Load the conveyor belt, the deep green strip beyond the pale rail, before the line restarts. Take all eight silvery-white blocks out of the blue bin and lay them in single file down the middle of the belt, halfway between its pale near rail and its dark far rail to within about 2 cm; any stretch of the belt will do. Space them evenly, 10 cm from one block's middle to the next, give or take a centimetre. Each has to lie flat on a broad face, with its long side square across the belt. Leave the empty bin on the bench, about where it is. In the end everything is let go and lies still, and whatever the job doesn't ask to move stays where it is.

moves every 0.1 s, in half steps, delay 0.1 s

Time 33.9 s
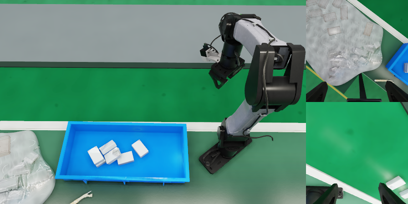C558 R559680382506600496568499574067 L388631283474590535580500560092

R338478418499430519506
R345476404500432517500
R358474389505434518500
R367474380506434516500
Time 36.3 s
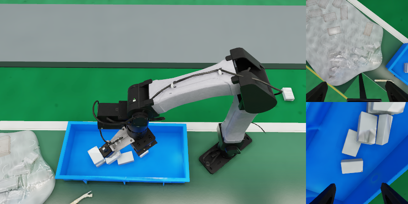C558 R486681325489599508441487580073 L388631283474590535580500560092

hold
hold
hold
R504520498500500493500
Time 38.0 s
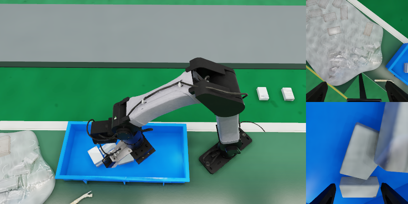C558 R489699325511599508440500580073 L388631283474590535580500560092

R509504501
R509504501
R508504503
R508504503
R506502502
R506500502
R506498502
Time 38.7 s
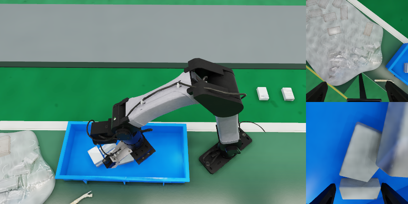C558 R489700325512599508440500580073 L388631283474590535580500560092

R504498501
R504498501
R504498501
R504498501
R503498500
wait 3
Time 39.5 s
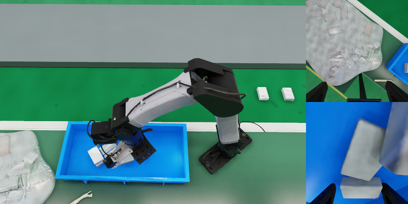C558 R490700325513599509440501580073 L388631283474590535580500560092

hold
hold
R497498500500500500472
R497498500500500500472
R497498500500500500485
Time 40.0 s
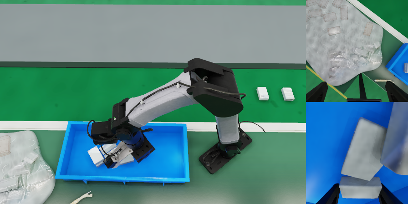C558 R490700325514599509440501580054 L388631283474590535580500560092

R497498500500500500491
R497498500500500500491
R498498499499500502491
R498476499
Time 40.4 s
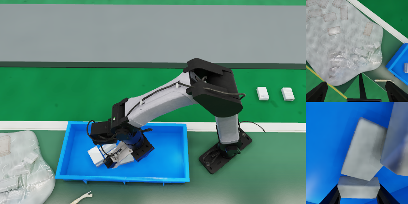C558 R490700325514599509440502580054 L388631283474590535580500560092

R498452499
R499406502
R503370502
R536364535500504503490
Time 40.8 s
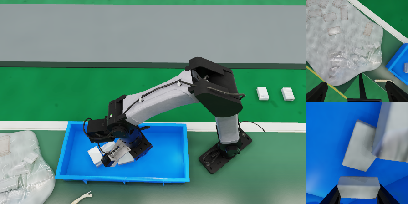C558 R488691325514599509440502580054 L388631283474590535580500560092

R575374567500508503490
R617418601500514497490
R636456617500516497490
R643488620501516496490
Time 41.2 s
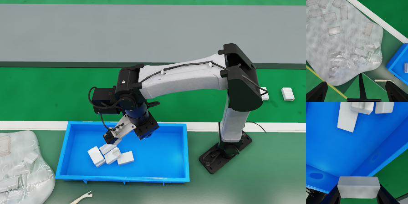C558 R499676339511599506449500586054 L388631283474590535580500560092

R632498619501514498490
R619504622505512503490
R614510623507512505490
R617522616507510505490
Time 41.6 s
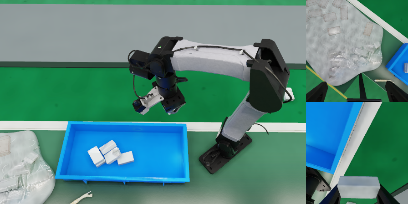C558 R521676359515599502464504593054 L388631283474590535580500560092

R615530615510510507490
R625536600513508506490
R632538590515508506490
R640536576517508504490
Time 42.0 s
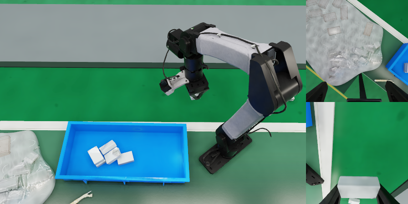C558 R543682374515599497479506598054 L388631283474590535580500560092

R646534567518510503490
R653534560519512501490
R657536558519516497490
R641542550518514495490
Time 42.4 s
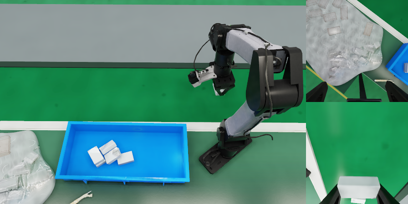C558 R569687381513599497496503600054 L388631283474590535580500560092

R622552541513512495490
R578558525508504496490
R543558515507498497490
R517548507505496496490
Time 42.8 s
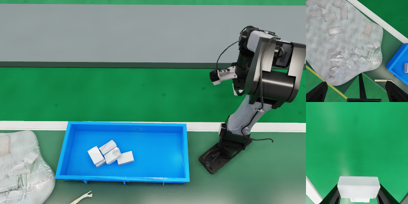C558 R584695383513599496504503600054 L388631283474590535580500560092

R509538504504496498490
R507524507507498497490
R507516507507498497490
R508512506507500497490
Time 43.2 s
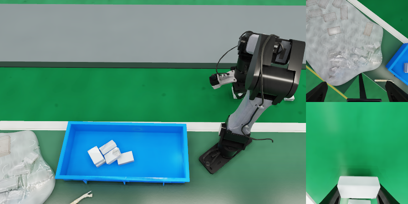C558 R584698383513599496502504600054 L388631283474590535580500560092

R507510505507500497490
R508510503505500496490
R506510502
R506506502
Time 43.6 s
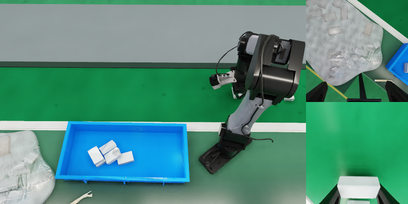C558 R584699383513599497501503600054 L388631283474590535580500560092

R507502505
R505500503
hold
hold
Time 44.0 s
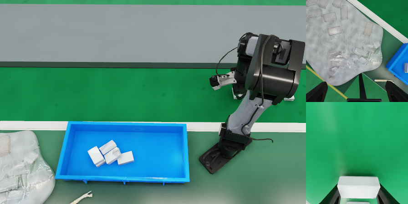C558 R585700384514599498501502600054 L388631283474590535580500560092

hold
hold
R500496500502500501519
R500498500502500501519
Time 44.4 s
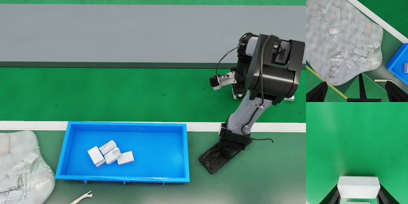C558 R585700384514599498501502600058 L388631283474590535580500560092

R500498500502500501513
hold
R499496502
R499496502
R494462501
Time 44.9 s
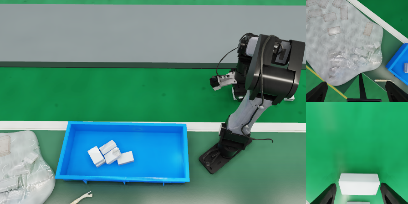C558 R585700384514599499501501600071 L388631283474590535580500560092

R490430500
R440412480494506505500
R393406462490510510500
R345432443484504513500
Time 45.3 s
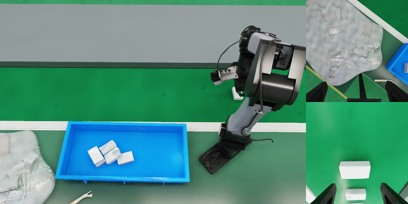C558 R580689385515599503500497600071 L388631283474590535580500560092

R330452433482500515500
R329462434482498515500
R331462438488500514500
R338458431491502513500
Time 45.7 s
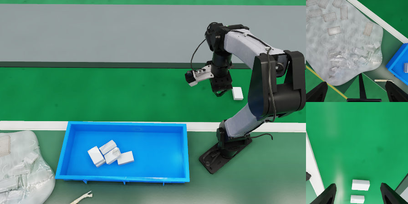C558 R552683378511599501488501599071 L388631283474590535580500560092

R341458421492502514500
R347458408492500514500
R349458405492498514500
R349464402492496514505
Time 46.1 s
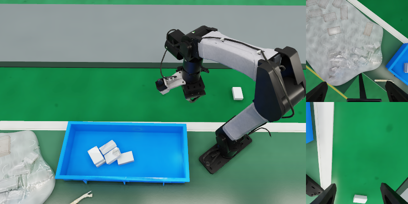C558 R526678366504600503476498597071 L388631283474590535580500560092

R349472402492496511505
R351488399488494506500
R354498398488492504500
R356500399491492503500
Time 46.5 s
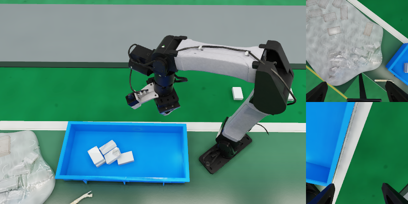C558 R502675351498600503464497593076 L388631283474590535580500560092

R353500400494490505500
R350502400494490505500
R350504400494488505500
R345506401494488508500
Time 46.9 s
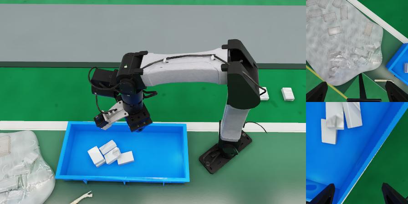C558 R479674336495600502454495588076 L388631283474590535580500560092

R342506397496488509500
R362518408496490509500
R384532422495494507500
R439550448495498497500
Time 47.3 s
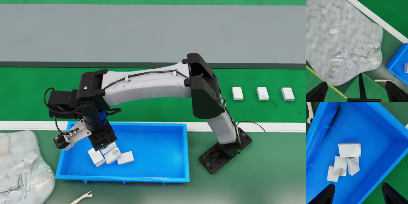C558 R454675323486599502446491584076 L388631283474590535580500560092

R472556466497502491500
R490544479497502491500
R492530480496502495500
R492524480
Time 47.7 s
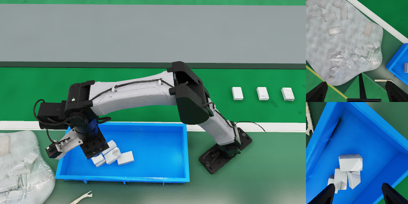C558 R452679321488599501446492584076 L388631283474590535580500560092

R492524480
R494524481
R494524481496502495500
R495522482
R493514485
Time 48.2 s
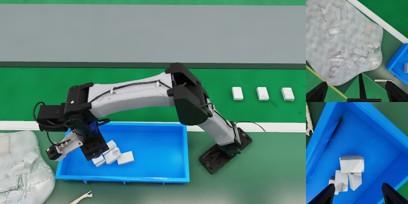C558 R452682320491600501446494584076 L388631283474590535580500560092

R493500493
R492492497
R494492498
R497496500
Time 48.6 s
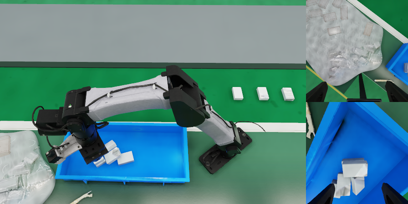C558 R451683319491600500447495584076 L388631283474590535580500560092

hold
hold
R502518501501500496495
R503538502501500491495
R506558502501500484500
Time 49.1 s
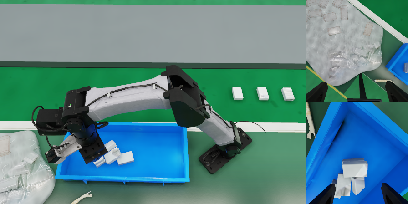C558 R452683319492600500447496584072 L388631283474590535580500560092

R508570503503500482500
R508562503501500484500
R506546502501500488500
R506528502500500493500
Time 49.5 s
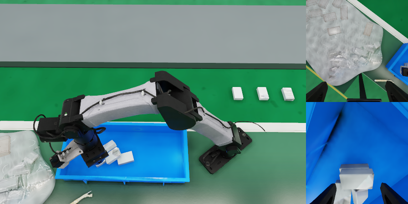C558 R453693319500600500446500584072 L388631283474590535580500560092

R503522502
R502516501
R503514502
R505514503
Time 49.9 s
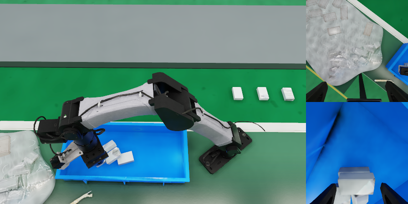C558 R452693319500600500446500584072 L388631283474590535580500560092

R506514502
R506514502
R506514502
R506514502
R508512503
R508510503
R506508502
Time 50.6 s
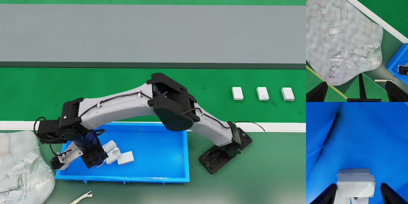C558 R452695319500600500446500584072 L388631283474590535580500560092

R504504501
hold
hold
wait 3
R500500500501500498473
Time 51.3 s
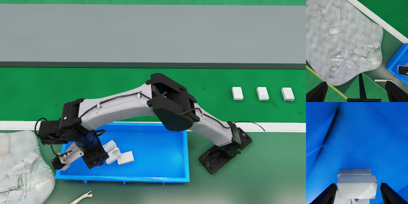C558 R453695319501600500446500584072 L388631283474590535580500560092

R502500501501500498473
R502500501501500498486
R500500503501500498492
R502500501501500498492
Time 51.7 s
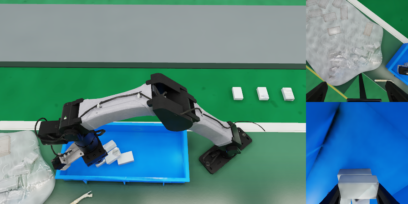C558 R453695319501600500446501584054 L388631283474590535580500560092

R500498500501500498491
R500476500
R500454503
R502408501
R508370503
R534372524501506506490
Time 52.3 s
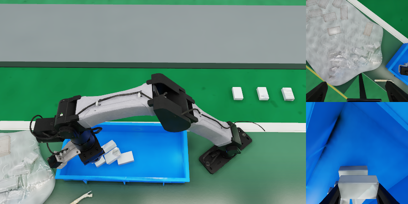C558 R449686319499600500446499584054 L388631283474590535580500560092

R568398545501512506490
R629442570501516496490
R647446593500520500490
R648450599501522508490
